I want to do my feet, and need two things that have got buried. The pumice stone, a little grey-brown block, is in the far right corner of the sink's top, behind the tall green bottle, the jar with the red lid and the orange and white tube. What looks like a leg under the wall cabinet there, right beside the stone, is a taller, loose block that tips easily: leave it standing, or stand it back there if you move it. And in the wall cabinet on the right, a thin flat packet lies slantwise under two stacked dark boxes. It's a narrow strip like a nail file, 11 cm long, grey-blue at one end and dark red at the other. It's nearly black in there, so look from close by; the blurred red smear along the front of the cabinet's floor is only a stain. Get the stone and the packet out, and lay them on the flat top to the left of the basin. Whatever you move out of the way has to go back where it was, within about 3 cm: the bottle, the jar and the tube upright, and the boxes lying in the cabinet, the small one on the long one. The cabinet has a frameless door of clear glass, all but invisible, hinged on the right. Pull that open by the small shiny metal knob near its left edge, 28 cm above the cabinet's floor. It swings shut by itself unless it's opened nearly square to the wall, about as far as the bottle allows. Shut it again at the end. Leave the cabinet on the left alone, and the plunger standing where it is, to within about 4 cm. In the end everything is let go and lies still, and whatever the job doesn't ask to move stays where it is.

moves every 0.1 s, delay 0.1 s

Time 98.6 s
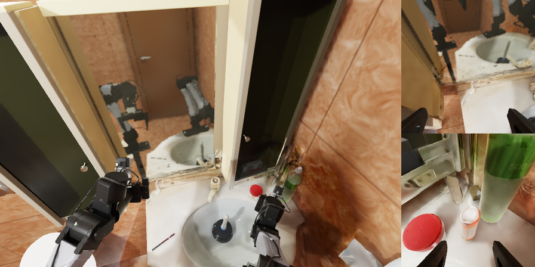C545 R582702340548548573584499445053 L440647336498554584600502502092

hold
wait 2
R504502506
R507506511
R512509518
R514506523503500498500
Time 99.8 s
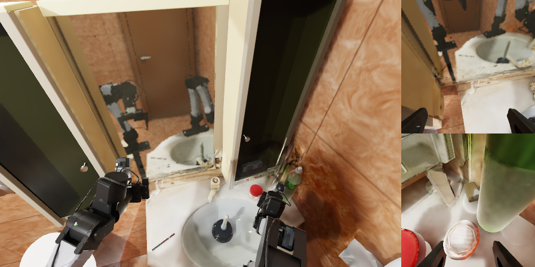C545 R589712348550552569581498442053 L440647336498554584600502502092

R501493512505497497494
R499493508504497497488
R498494506503496498488
R497496505502496498488
R496497504502496499488
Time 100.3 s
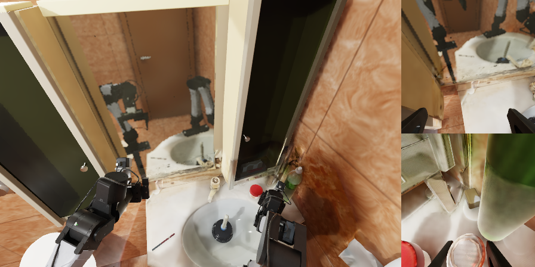C545 R590711350551550570581499442034 L440647336498554584600502502092

R497497503502497499488
R496499502501497499488
R496500501500497499488
R496500501500497499494
R496498500500498500494
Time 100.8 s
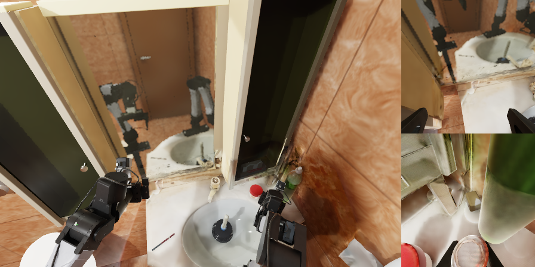C545 R590710351551548571582499443027 L440647336498554584600502502092

R496496499500498500494
R496487498500499500504
R496477497
R497479497
R498487499
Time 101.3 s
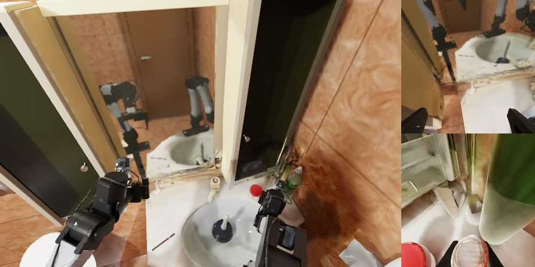C545 R589704350550546573583499444027 L440647336498554584600502502092

R498499499497500502500
R497502498497500502500
R498500499
R499498500
R499497500
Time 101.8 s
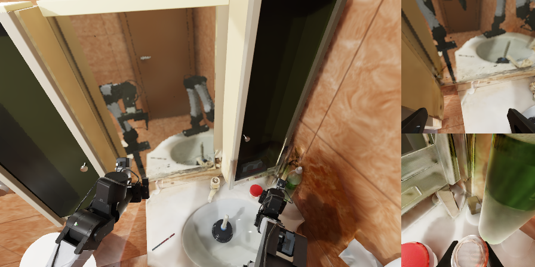C545 R589705350550549572583499444027 L440647336498554584600502502092

R500495501
R500495501
R501497500
hold
hold
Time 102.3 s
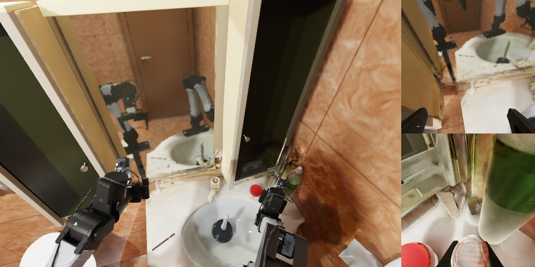C545 R589704350550548572583499444027 L440647336498554584600502502092

hold
R506499488500503500500
R512497477500507500500
R521497467500510500500
R525504461498512501500
R525513459496512503500
R525519463495511504500
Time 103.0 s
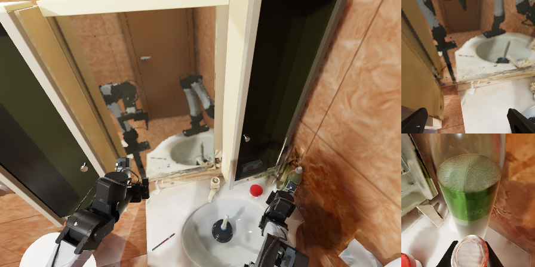C545 R599698341561544566574500433027 L440647336498554584600502502092

R524520469496509503500
R521520475496507503500
R515521481496505503500
R510523488497503502500
R507523493
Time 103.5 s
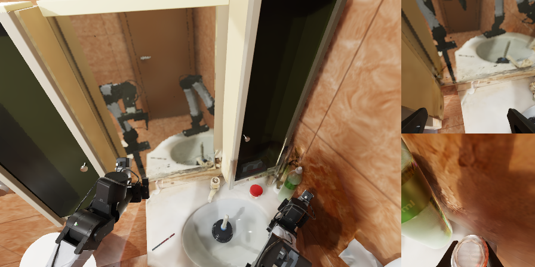C545 R610701332568547556564500423027 L440647336498554584600502502092

R506521495
R504518495499500500500
R503516495
R501515496
R500517495
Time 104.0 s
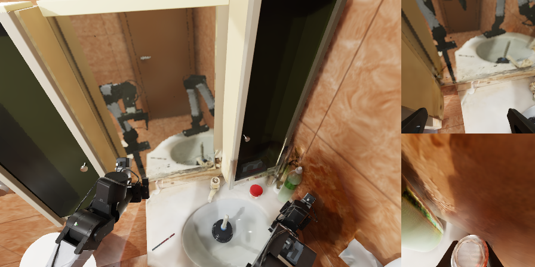C545 R613705331568548555563499422027 L440647336498554584600502502092

R498519496
R496518497
R496515497
R496511497
R496510497
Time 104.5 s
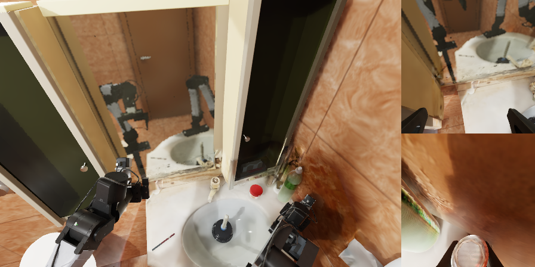C545 R613707331569548555563499422027 L440647336498554584600502502092

R496511496
R495512496
R496511496
R498505498
hold
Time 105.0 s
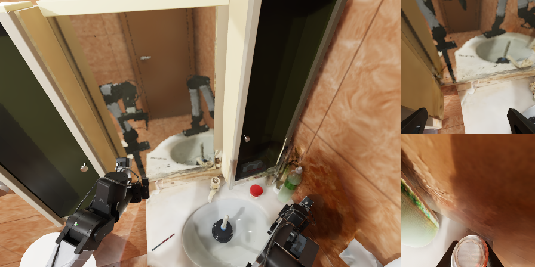C545 R612710330568549555564499423027 L440647336498554584600502502092

hold
hold
hold
hold
R500501500500501501506
hold
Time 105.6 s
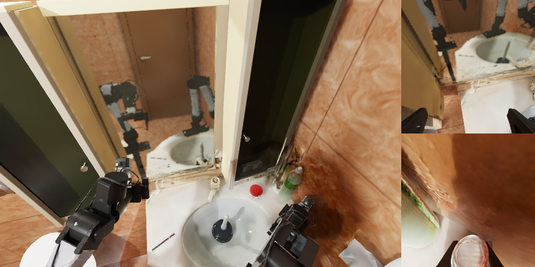C545 R612709330568548556564499423027 L440647336498554584600502502092

R500500500500501500514
hold
R500500500500501500496
R500500500500501500491
R500500500500501500504
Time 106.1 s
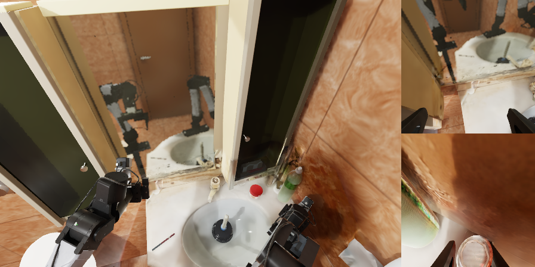C545 R612709330568548556564499423029 L440647336498554584600502502092

R500499500500501501509
R501499499500501501517
R501499499500501501513
R501499499500501501506
hold
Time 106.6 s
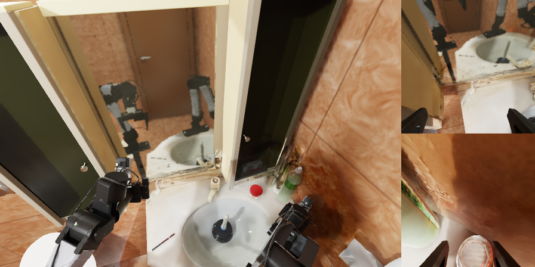C545 R612709330568548556564499423050 L440647336498554584600502502092

hold
hold
R496494496
R491488493
R483481487
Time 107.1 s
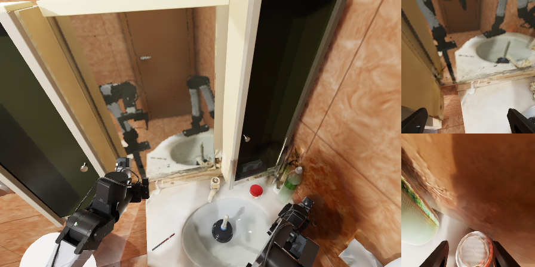C545 R611708330568548556564500423050 L440647336498554584600502502092

R474483479
R465487480499501500500
R461489485498501500500
R466491505500503496524
R474491518502506493524
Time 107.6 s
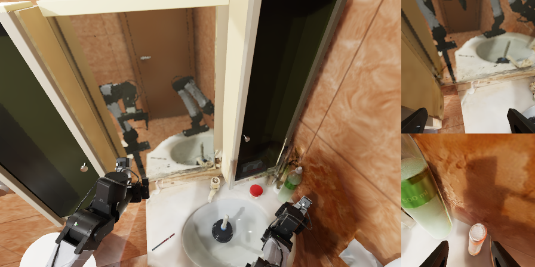C545 R600692327571537560565501424061 L440647336498554584600502502092

R484495525504508491529
R495487522507511488517
R504476519511512487509
R507472514512510488500
R508469514513508489500
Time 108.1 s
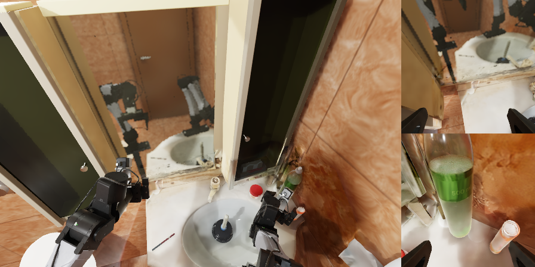C545 R593695337575532557562495422090 L440647336498554584600502502092

R506471514512507490500
R503476516510505491500
R502479515508504492500
R502481512507503493500
R502482511506503493500
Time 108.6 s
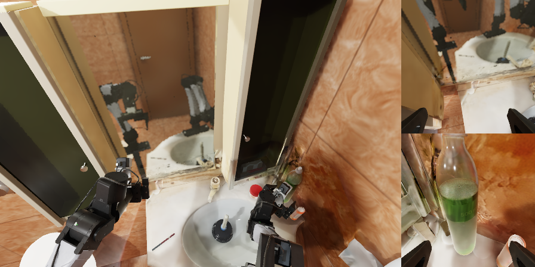C545 R593690341580522556557498418090 L440647336498554584600502502092

R501484511506502494500
R500486511505502494500
R500487509504501494500
R500489507503501495500
R501490505502501496500
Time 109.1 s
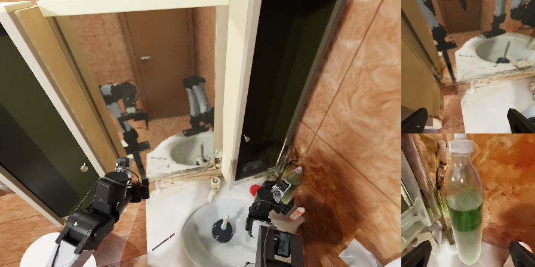C545 R593687344582517555556499417090 L440647336498554584600502502092

R501491504501501496500
R500493504501500497500
R500494504501500497500
R500496504
R500497503
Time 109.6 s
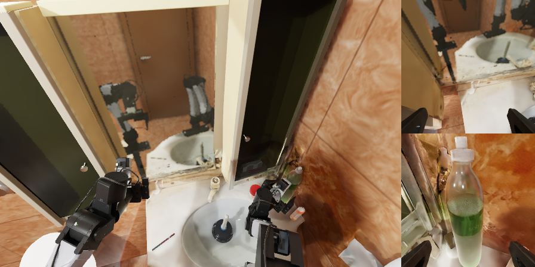C545 R593686345583514555555499417090 L440647336498554584600502502092

R500498501
hold
hold
hold
hold
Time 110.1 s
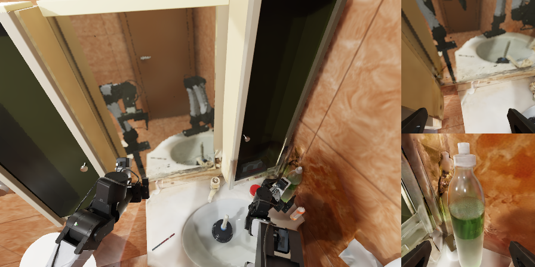C545 R593685345583513555555499417090 L440647336498554584600502502092

R506502505499501500500
R512502510499502500500
R521503516499503500500
R527502518500504500500
R529503515500503500500
R527503513
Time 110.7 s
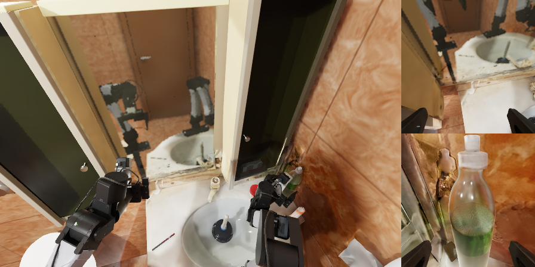C545 R600686351585513550551498414090 L440647336498554584600502502092

R521503511
R517503511
R510502509501497501493
R506502506500496501493
R502502504500497501486
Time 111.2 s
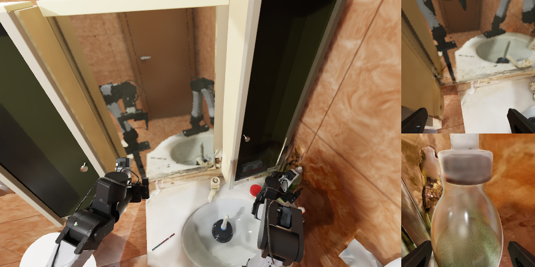C545 R606687354586513549549498413084 L440647336498554584600502502092

R501503503500497501486
R501503502500497501486
R501503502500497501486
R500503502500497501486
R500503502500497501486
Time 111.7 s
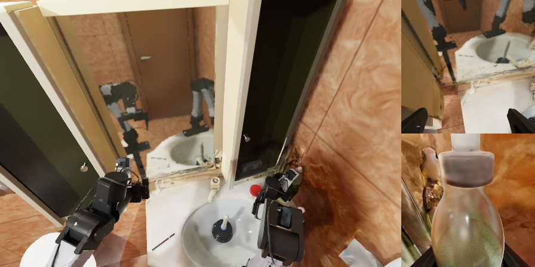C545 R606686354586513549549498413057 L440647336498554584600502502092

R500503501500497501486
R500503501500497501486
R499497501500498501493
R498492500500498501493
R497478499500499501493
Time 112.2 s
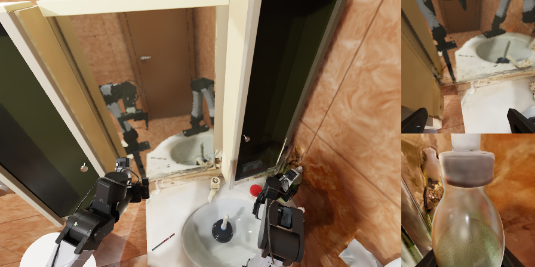C545 R607686355585513550551498414056 L440647336498554584600502502092

R497465499
R498465499
R500467500504501498490
R501468502507501497490
R502467502509502496490
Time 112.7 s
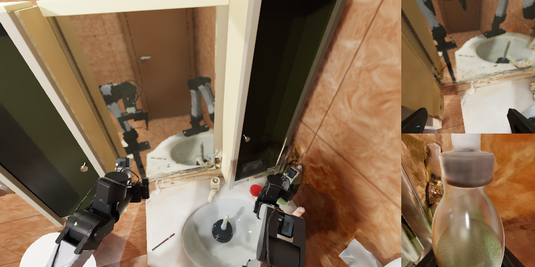C545 R605686354584521551553493416056 L440647336498554584600502502092

R502466502510502496490
R502465502510502496490
R502467503510502496490
R502471502509502496490
R502482500506502497490
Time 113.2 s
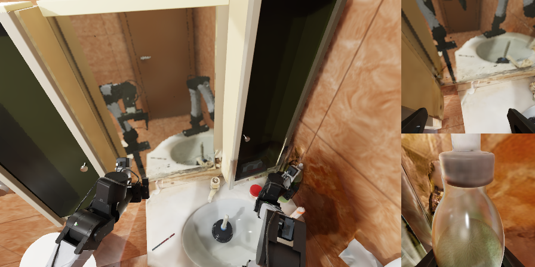C545 R606680355584517552553496416056 L440647336498554584600502502092

R502493498503502499490
R501497498502502499490
R501497498
R501497499
hold
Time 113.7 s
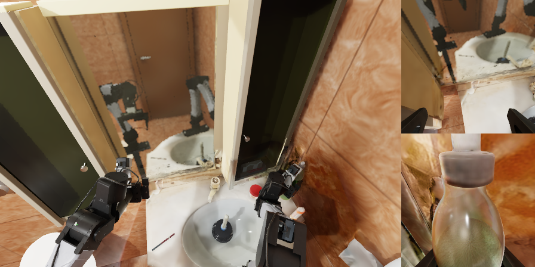C545 R606678354585515551552497415056 L440647336498554584600502502092

hold
hold
R499502500
R499503500
R499503500
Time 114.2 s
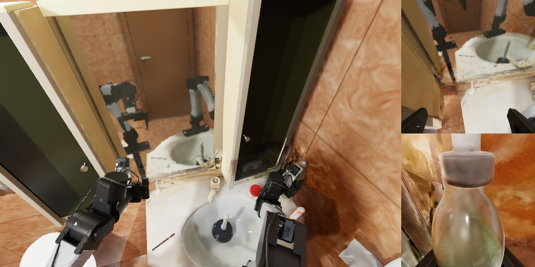C545 R606677354585513551551498414056 L440647336498554584600502502092

R499503500
R489499497500496501490
R480494495500492500490
R467490491499488500490
R458490490497484501490
R454496491494482501490
R453504492492480502490
R452512493489480502490
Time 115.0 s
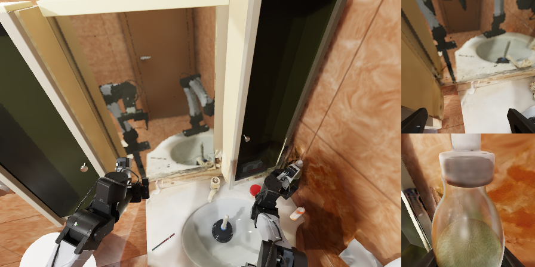C545 R593664349578505562562505422056 L440647336498554584600502502092

R452516494487479502490
R463521498487483502490
R463522499487483501490
R460523498486483500490
R451522497487480500490
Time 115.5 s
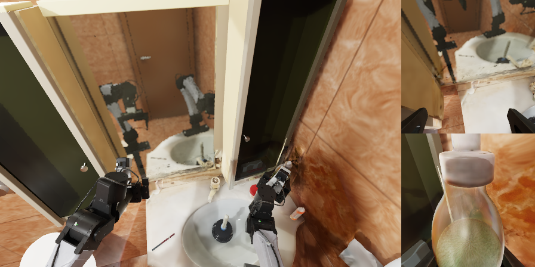C545 R579660345566505575575505434056 L440647336498554584600502502092

R462520498488484500490
R463520498489484499490
R461523498487484499490
R452522497488482498490
R464521497489486498490
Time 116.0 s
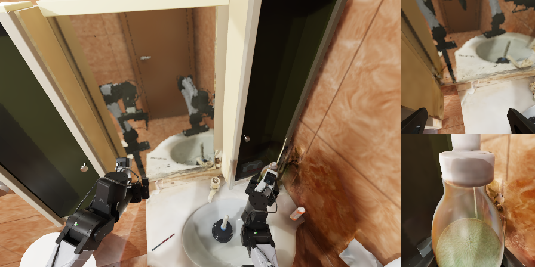C545 R562657343549506587587505451056 L440647336498554584600502502092

R466522497489487497490
R465524497488487497490
R457523496488485496490
R466522497490488496490
R470520498491489496490
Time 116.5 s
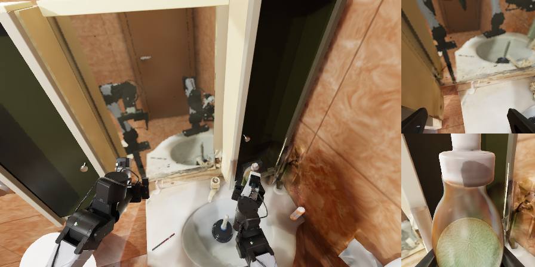C545 R545657342529507595596504471056 L440647336498554584600502502092

R468520499491489495490
R461520499492487495490
R468518500492489495490
R470519503493490495490
R468521507493489495490
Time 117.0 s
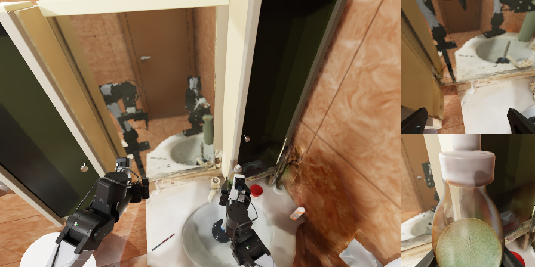C545 R532658341514508599599502486056 L440647336498554584600502502092

R459521509494486495490
R467515507496488496490
R466511508498487497490
R463511510499485497490
R453514513499481497490
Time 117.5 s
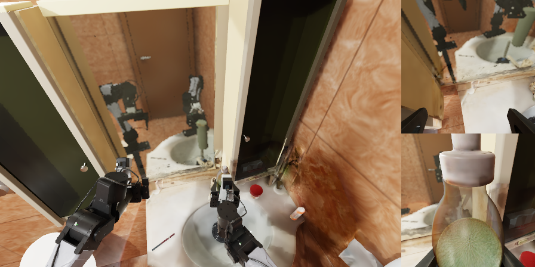C545 R521662343503512599600500498056 L440647336498554584600502502092

R462512510499484497490
R461510510500483498490
R459509512501482498490
R452513515501480498490
R460510511501482498490
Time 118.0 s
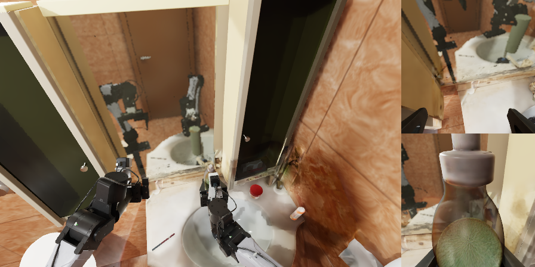C545 R507669347486515598599498514056 L440647336498554584600502502092

R460506511502482499490
R458503513504481500490
R452506518504479500490
R460502514504482499490
R461501513505482500490
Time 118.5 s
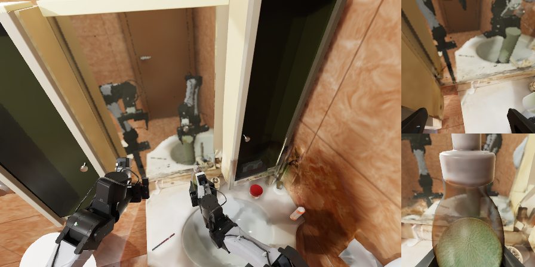C545 R495678352470519593595497531056 L440647336498554584600502502092

R464499513507483502490
R464503515506483502490
R468505512505485501490
R476503508506488501490
R483500506507491501490
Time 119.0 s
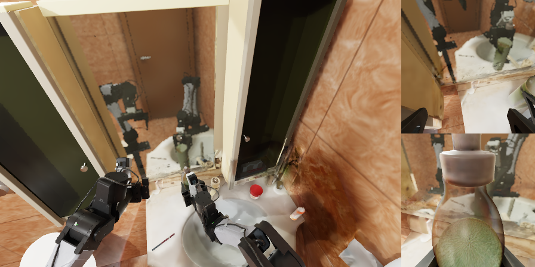C545 R485684355457519588590498544056 L440647336498554584600502502092

R488500504506493501490
R491501503505494500490
R492504502504494500490
R493507502503495499490
R494507501503495499490
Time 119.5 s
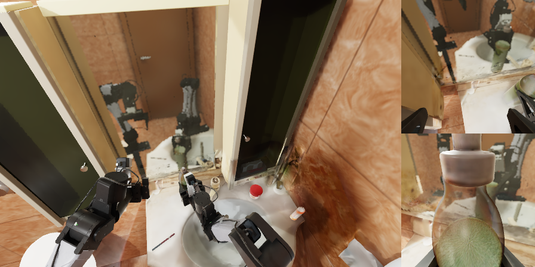C545 R482685356454514588589499546056 L440647336498554584600502502092

R496508500502495498490
R496509499502495498490
R497510499502496498490
R498511498501496498490
R498510498500496497490
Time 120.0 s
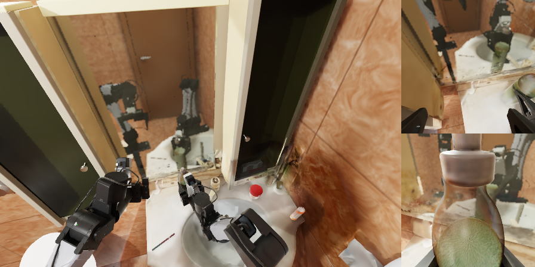C545 R482686357454513588588499547056 L440647336498554584600502502092

R498508497500496497490
R499509497500496497490
R499509497500496497490
R499509497500496497490
R499509497499497498490
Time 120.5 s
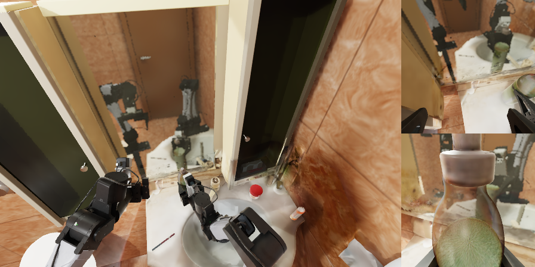C545 R481686357452512587587498549056 L440647336498554584600502502092

R499506498
R500504499
R500504499
R501504499
R501504499
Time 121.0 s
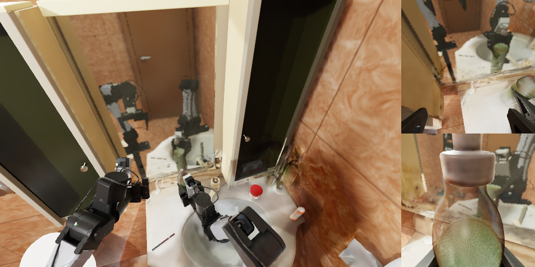C545 R481687356450512586586497550056 L440647336498554584600502502092

R501504499
R501504500
R501504500
R500504500
R500504500
R501504500
R500503500499501499506
R500503500
R501503500499501499509
R501503500
R500502500499501499514
R500502500
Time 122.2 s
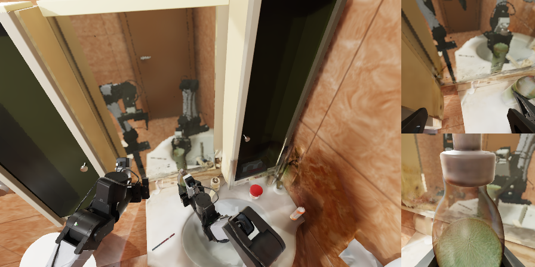C545 R481686356450511586586497550061 L440647336498554584600501502092

R500503499499500499505
R501505500
R501505500498500498520
R501505500498500498521
R501505500498500499511
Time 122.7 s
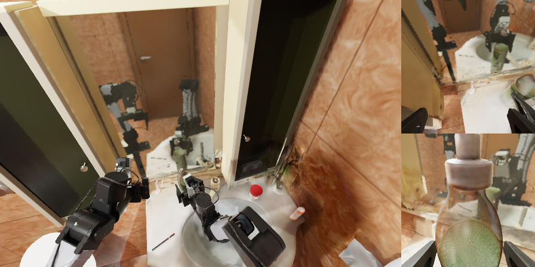C545 R481686356450510586586497550087 L440647336498554584600501502092

R500505499
R500505499
R500505499
R506502489
R511499479
R519495468
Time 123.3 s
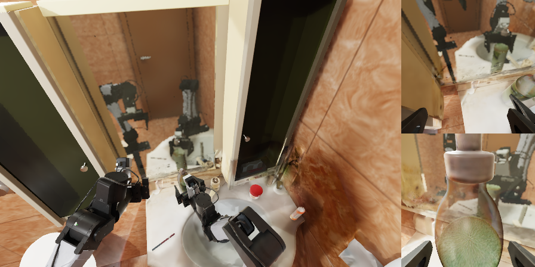C545 R483687354450513586586497550088 L440647336498554584600501502092

R523489464500501500500
R523490464
R529495472498504499500
R536503478495505498500
R540509484493507498500
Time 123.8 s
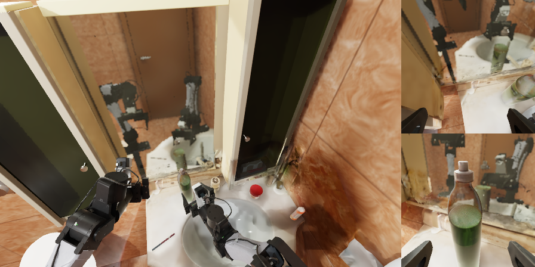C545 R493680342451509587587497549088 L440647336498554584600501502092

R545514490492508498500
R543518493490507498500
R542520494489505498500
R529519493490502499500
R526520493490500499493
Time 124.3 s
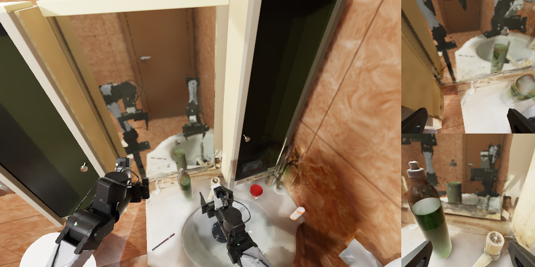C545 R514679342467513594594498533088 L440647336498554584600501502092

R527522494490500499493
R535521495491502500495
R524517494493500500500
R521517495493499500490
R524517497494499500490
